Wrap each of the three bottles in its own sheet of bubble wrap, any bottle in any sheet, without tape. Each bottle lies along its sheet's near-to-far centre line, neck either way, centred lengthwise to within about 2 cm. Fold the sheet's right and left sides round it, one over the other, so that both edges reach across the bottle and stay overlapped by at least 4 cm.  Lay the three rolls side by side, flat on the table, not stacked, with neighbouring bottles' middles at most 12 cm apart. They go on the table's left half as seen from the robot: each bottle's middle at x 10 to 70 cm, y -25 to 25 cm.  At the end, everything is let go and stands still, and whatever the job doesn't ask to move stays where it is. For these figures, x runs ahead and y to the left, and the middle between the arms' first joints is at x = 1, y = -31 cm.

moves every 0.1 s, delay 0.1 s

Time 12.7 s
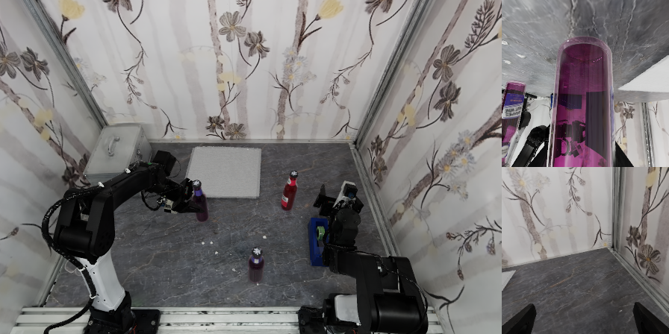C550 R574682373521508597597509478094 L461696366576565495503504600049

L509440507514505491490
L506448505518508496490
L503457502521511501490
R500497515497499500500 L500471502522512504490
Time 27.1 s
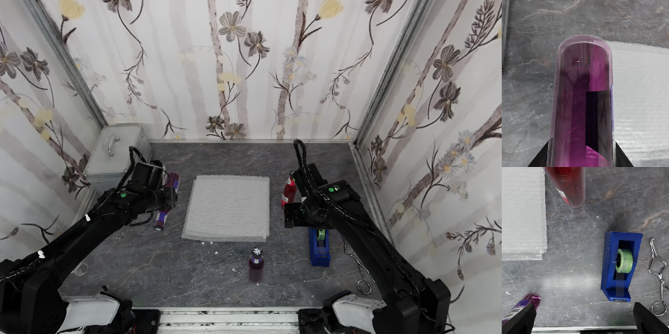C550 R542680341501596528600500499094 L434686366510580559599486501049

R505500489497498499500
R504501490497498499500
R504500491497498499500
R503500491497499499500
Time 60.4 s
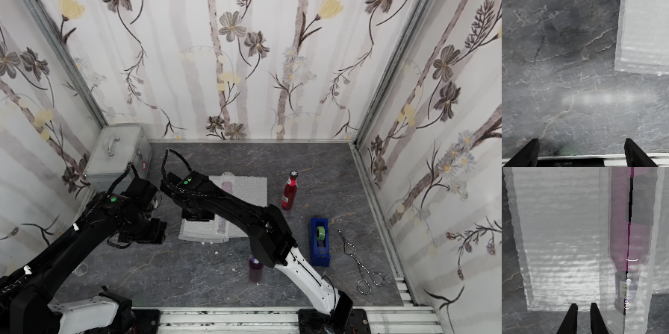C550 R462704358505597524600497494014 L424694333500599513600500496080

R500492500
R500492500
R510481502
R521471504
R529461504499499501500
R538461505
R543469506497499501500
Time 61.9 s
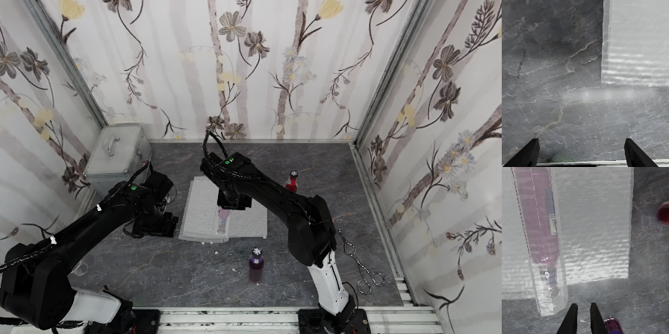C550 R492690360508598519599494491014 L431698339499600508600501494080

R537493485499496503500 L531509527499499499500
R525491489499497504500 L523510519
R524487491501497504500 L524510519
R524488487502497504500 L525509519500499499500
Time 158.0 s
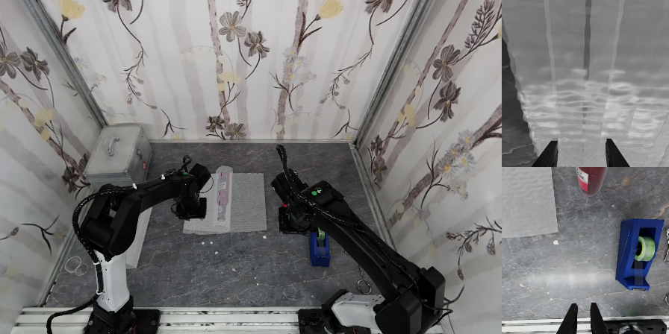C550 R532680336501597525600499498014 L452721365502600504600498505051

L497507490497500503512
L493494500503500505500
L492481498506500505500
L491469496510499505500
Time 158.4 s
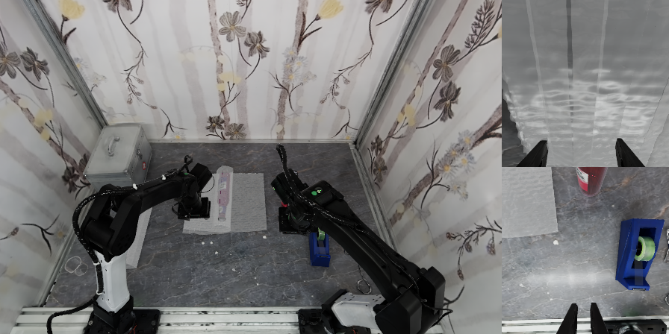C550 R532680336501597525600499498014 L453720365503600506600497504063

L482471495511499504500
L473482492510500504500
L470503492505500505500
L472517495502500505500
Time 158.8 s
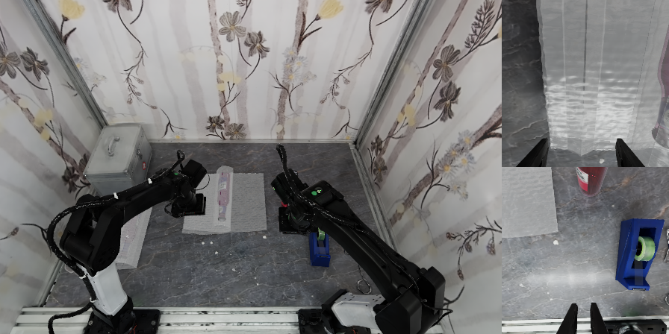C550 R532680336501597525600499498014 L448710363502599517600497505063

L481526500501501504500
L489529501501502503500
L495524501502502503500
L494524497499502504500
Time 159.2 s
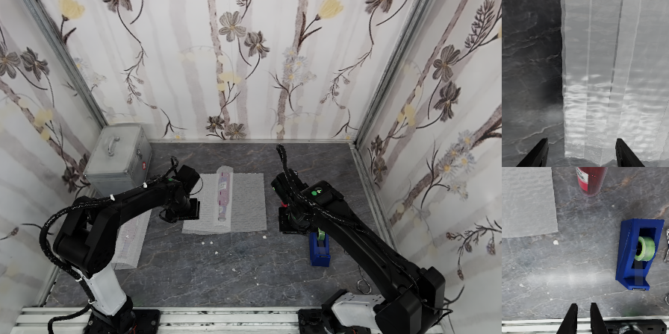C550 R532680336501597525600499498014 L445715363502598518600497506063

L492525493496501505500
L491527489494501505500
L491527487493501505500
L491525487493501505500
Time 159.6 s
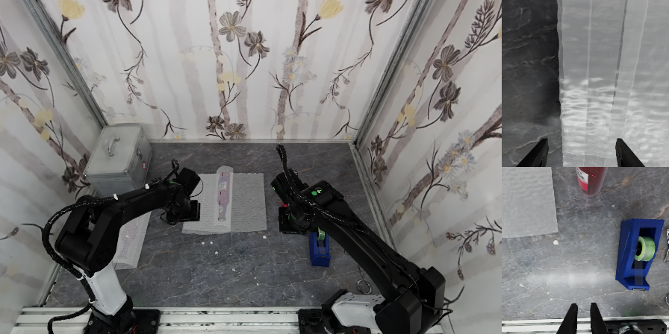C550 R532680336501597525600499498014 L444718363501598517600498505063

L491523488494501505500
L491523487494501505500
L491524486493501505500
L491523486493501505500
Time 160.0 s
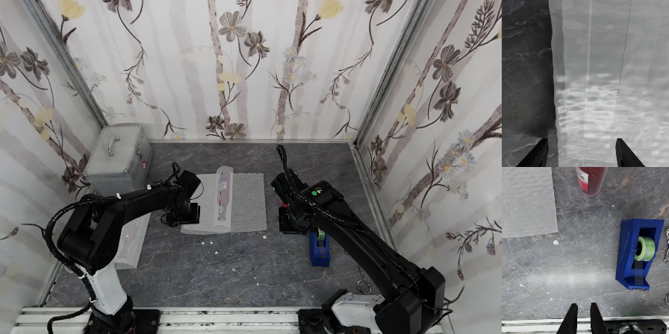C550 R532680336501597525600499498014 L444720361500599515600499506063

L492521487494502505500
L492521488494502505500
L492521487494501505500
L492521488494501505500
L492521487494502505500
L492521487494501505500
L492521487494501505500
L492521487494501505500
L492521488494501505500
L492521487494501505500
L495521488494501504460
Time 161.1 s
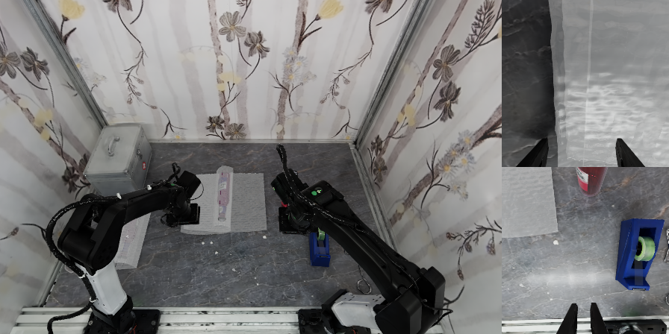C550 R532680336501597525600499498014 L444721361500599515600499506063

L498521488494501504460
L495521487493501506460
L496519487493501505475
L494518487493500506485
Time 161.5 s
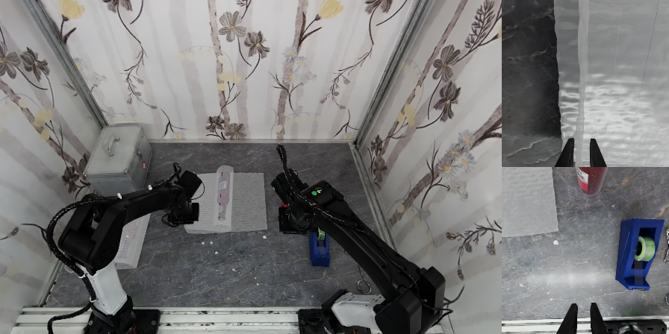C550 R532680336501597525600499498014 L445720362501599517600498504009

L495517486492500505500
L494515486492499504500
L494515486492499504500
L494515486492499504499
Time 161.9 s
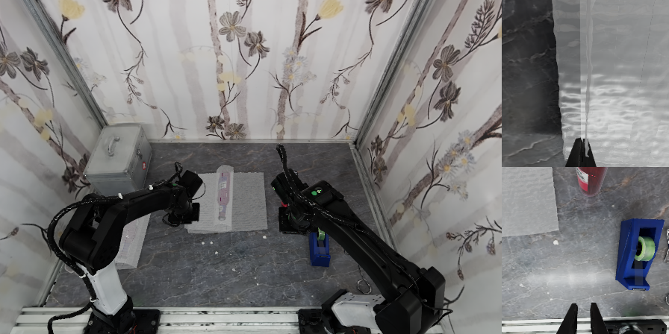C550 R532680336501597525600499498014 L445720362500599517600499503002

L494515486492499504499
L494515486492499504498
L494515486492499504498
L494515486492499504499
L494515486492499504499
L494515486492499504498
L496495493497498502498
L498475500502498501498
L508459500
L517445501
L529444500
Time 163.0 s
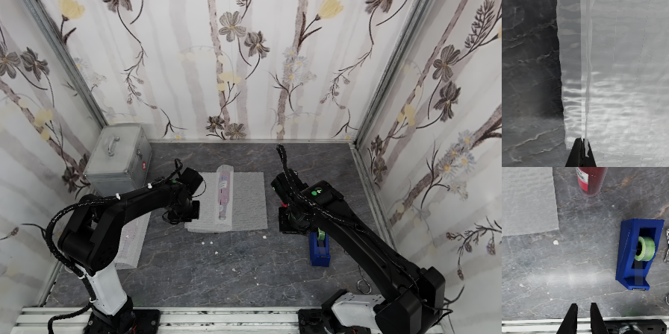C550 R532680336501597525600499498014 L447713363499599517600500504002

L534452498
L536465497
L537476499
L538489501
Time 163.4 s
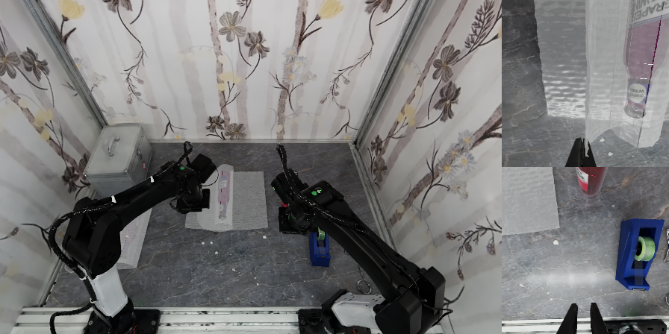C550 R532680336501597525600499498014 L460698363501598518600498503002

L539495501500498503498
L535502501500498503498
L532507502500498504498
L529513502500498504498
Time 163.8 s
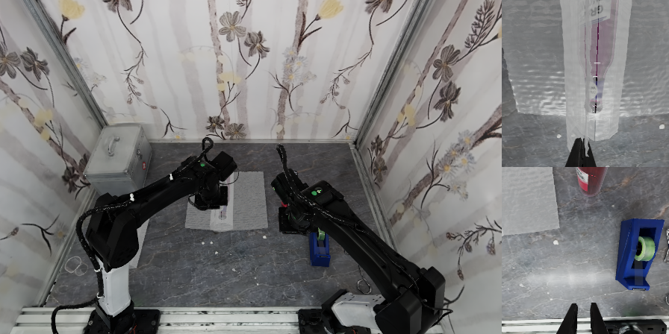C550 R532680336501597525600499498014 L474697364502598518600497503002

L526517503501497503498
L516515503501497503498
L511516503501497503498
L510515503501498502498
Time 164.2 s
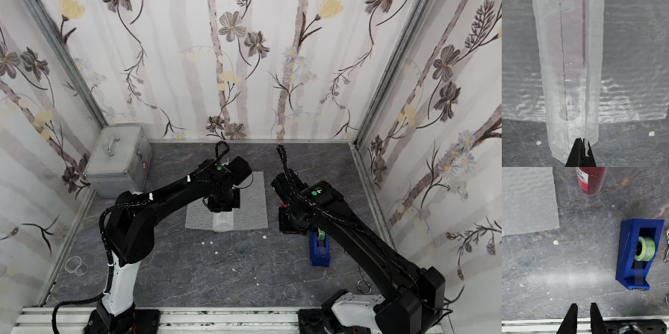C550 R532680336501597525600499498014 L481701364500598518600499503002

L510516503
L509515502
L507514502
L504514502
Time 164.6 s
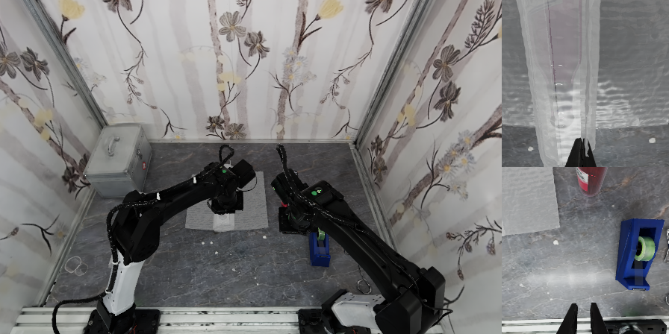C550 R532680336501597525600499498014 L483705364500598517600500503002

L503515501
L502517501
L502518501
L502517501
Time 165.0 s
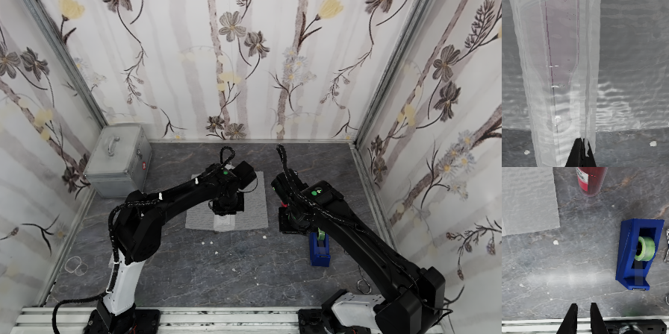C550 R532680336501597525600499498014 L483707364500598517600500503002

L502515500
L502512501
L501511500
L501511500
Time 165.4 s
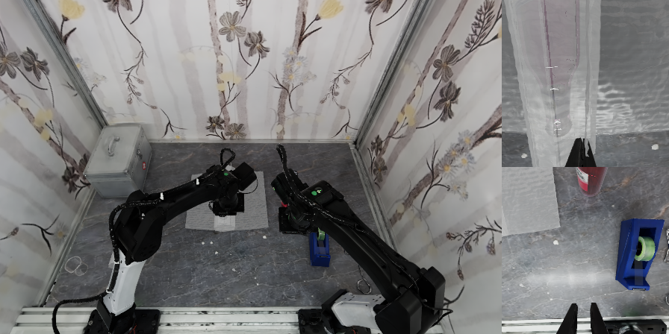C550 R532680336501597525600499498014 L484708364500598517600499504002

L501511500
L501511500
L501511500
L500510501
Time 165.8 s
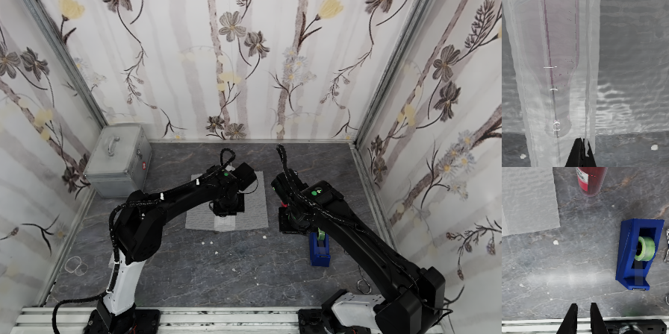C550 R532680336501597525600499498014 L484708364500598518600499504002

L499509500
L497508500
L495507500500500503498
L495507500500500503498
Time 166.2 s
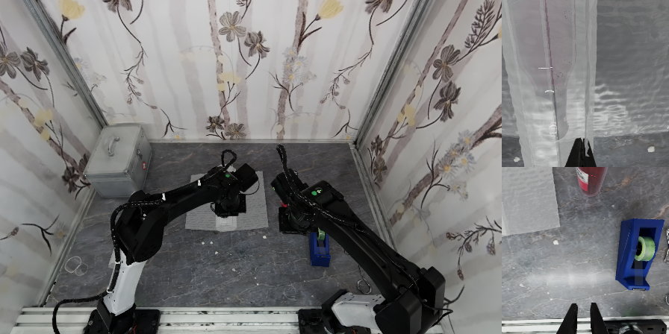C550 R532680336501597525600499498014 L485709364501598518600498504002

L494507500500500503498
L494506500500499504498
L493506500500499504498
L492506500499499504498
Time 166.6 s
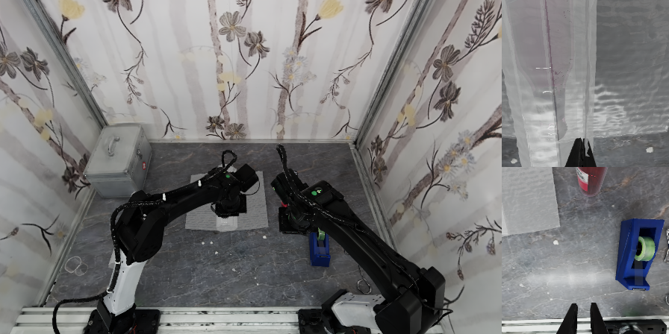C550 R532679336501597525600499498014 L486709364502598519600497504002

L492506500499500504498
L492506500499500504498
L498501500499501504514
L503496499500502504509
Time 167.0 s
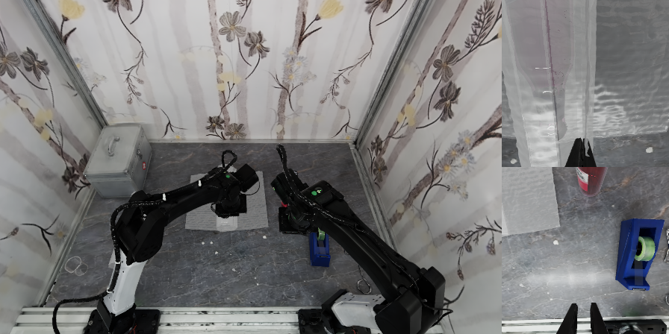C550 R532679336501597525600499498014 L486709364502598519600497504003

L505488500500502504507
L502480500499501504500
L498469500
L496463499
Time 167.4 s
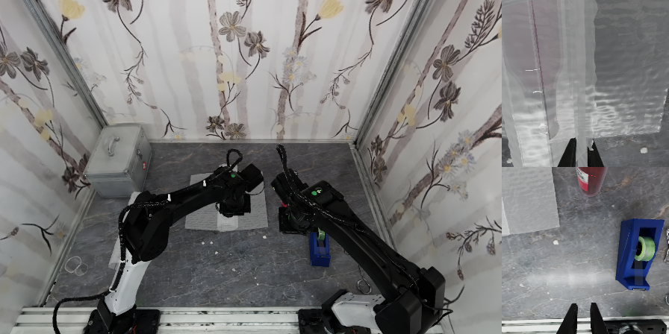C550 R532679336501597525600499498014 L490706365501598520600499503012

L489468501
L482474504498501503500
L478484510497501503500
L477489514497501503500
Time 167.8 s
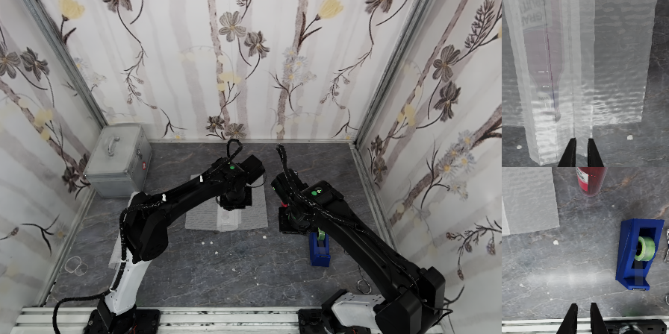C550 R532679336501597525600499498014 L490699366501598521600498503012

L479492517498501502500
L482495514498502502500
L486495509498503501500
L489493508498503501500
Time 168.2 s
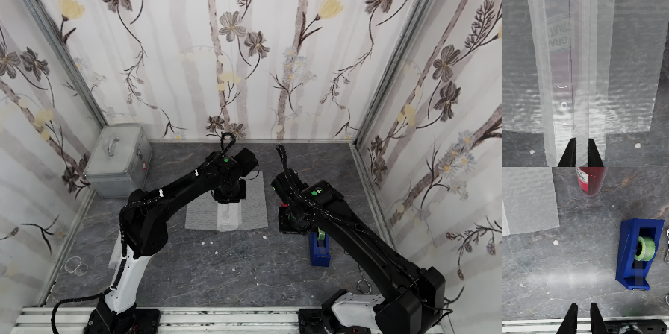C550 R532679336501597525600499498014 L484699372499598520600500504012

L490492508
L491492508
L489494507
L490494505
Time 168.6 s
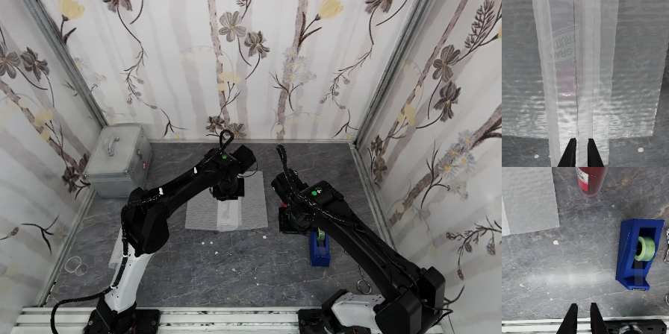C550 R532679336501597525600499498014 L483699374499598521600500503012

L492493503
L494493501
L495493500
L495493500
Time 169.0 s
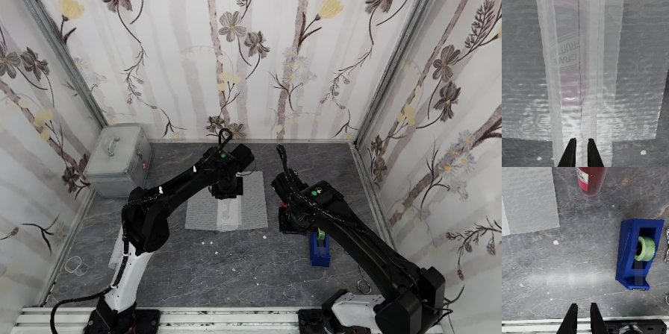C550 R532679336501597525600499498014 L482699375499598520600501503012

L495493500
L495493500
L495493500
L495493500
L496494499
L497497498
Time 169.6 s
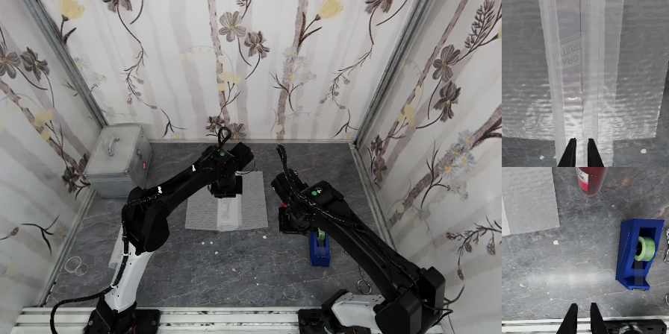C550 R532679336501597525600499498014 L481698376499598520600501503012

L499499497
L500499498
L500499498
L501499498
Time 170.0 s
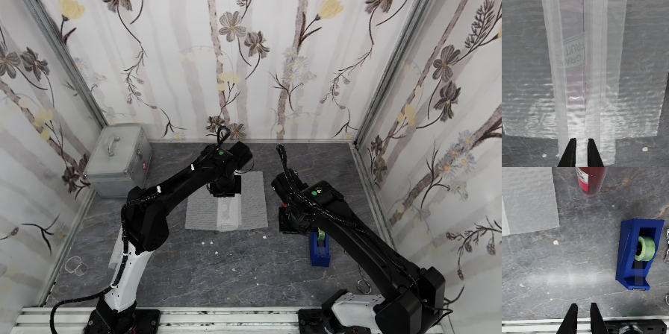C550 R532679336501597525600499498014 L481698376498598519600501502012

L501498499
L501498499
L500498499
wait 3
L497502513502499499540
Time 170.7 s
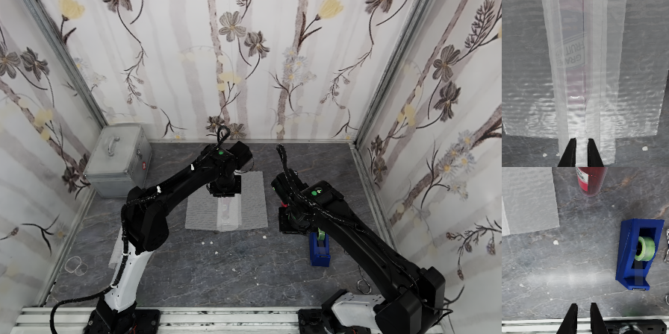C550 R532679336501597525600499498014 L481697376499598519600501502012

L494505528504498499540
L494506529505498499540
L494512528503499500540
L495516523502500500535
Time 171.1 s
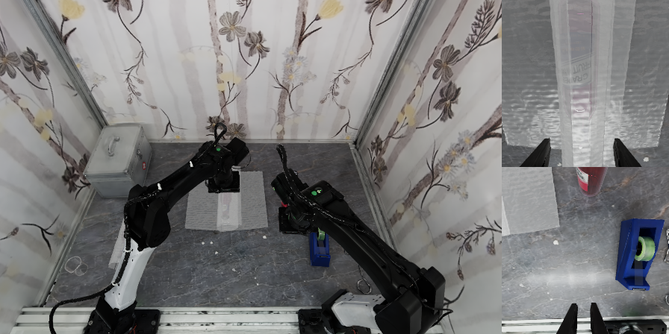C550 R532679336501597525600499498014 L478699381499598520600500504068

L499521517503501500516
L500527511
L503530506
L505528505
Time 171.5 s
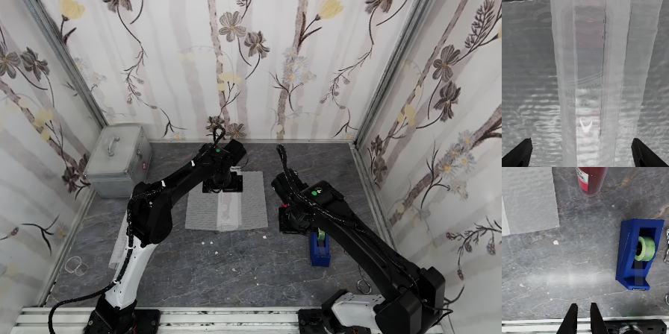C550 R532679336501597525600499498014 L476708385497598519600502504093

L506523506504501499500
L506518506504501499500
L505516505503500499500
L505515504
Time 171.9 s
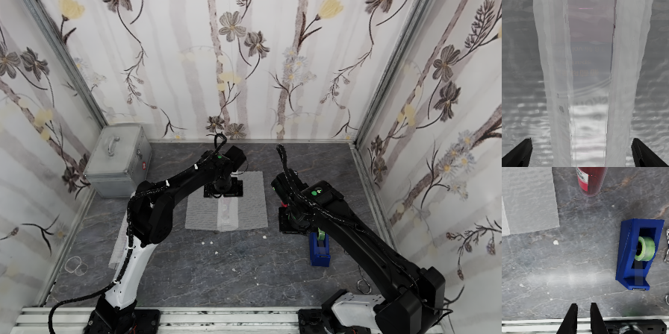C550 R532679336501597525600499498014 L477713386499598520600500504093

L505515502
L504517501
L503516500
L503516500
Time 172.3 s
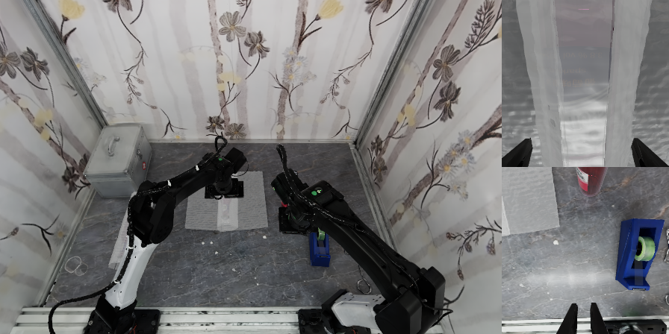C550 R532679336501597525600499498014 L478716386499598521600500504093

L503515500
L503512500
L503509499
L503507499
